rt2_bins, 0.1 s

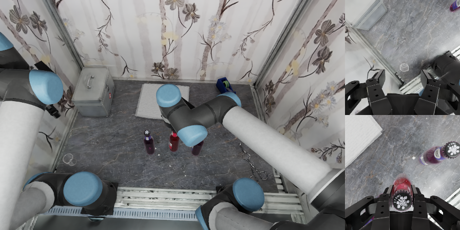R 249 -32 225, 12 -11 -99, -68 -73 0, 29. L 240 435 366, 0 0 -100, -64 -77 0, 61. Camera -141 -14 935, 55 0 -83, 3 -100 2

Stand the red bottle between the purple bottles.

0 128 128 125 128 128 128 254 128 128 128 128 128 128 73
